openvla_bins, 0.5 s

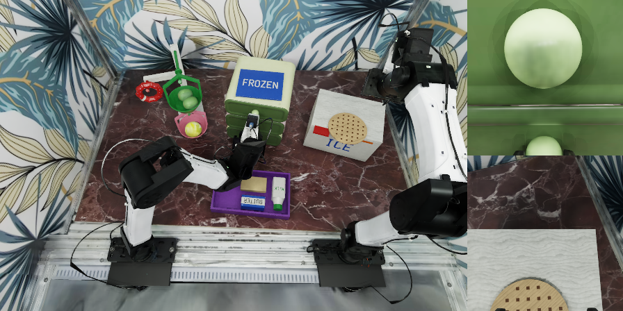R 399 -185 725, 21 -16 96, 95 27 -16, 50. L 65 -84 873, 22 -70 68, 97 19 -12, 23. Camera 844, -2 -48 -88

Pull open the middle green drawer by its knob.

128 128 128 128 128 128 144 115 166 109 128 127 123 48
